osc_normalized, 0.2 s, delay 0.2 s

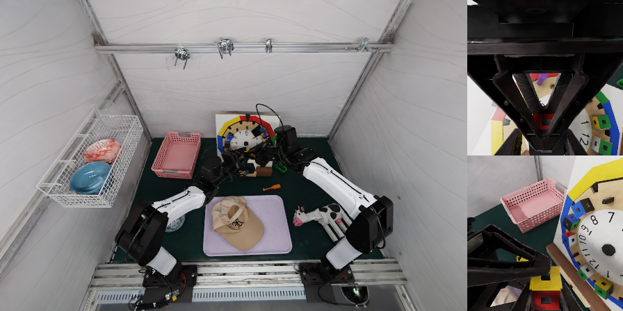R 389 -12 289, 48 72 -49, 80 -60 -10, 25. L 391 7 283, 71 -71 -1, -35 -34 -87, 36. Camera -121 64 881, 64 -1 -77, -2 -100 0

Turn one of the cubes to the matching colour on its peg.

[0.036, -0.035, 0.030, 0.009, -0.036, -0.099, 0.67, -0.056, 0.200, -0.066, -0.022, 0.206, 0.085, 0.23]
